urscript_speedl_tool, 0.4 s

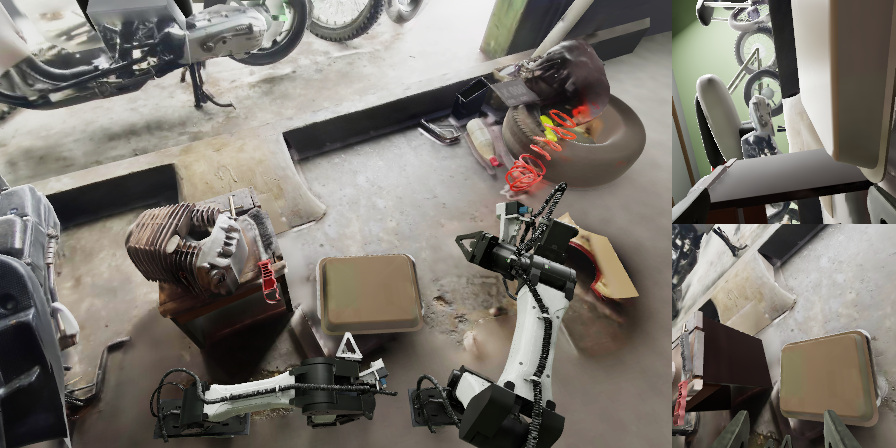R 292 720 442, -44 55 71, 81 58 6, 45. L 30 1067 326, 3 7 100, -13 99 -6, 93. Camera 865, 0 83 56, 100 0 0

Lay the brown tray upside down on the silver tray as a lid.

speedl(in_tool([0.000, 0.000, 0.000, 0.00, 0.00, 0.00]), a=5) # right
rq_move(131) # right
speedl(in_tool([-0.025, -0.029, -0.010, 0.00, 0.01, -0.02]), a=5) # left
rq_move(1) # left
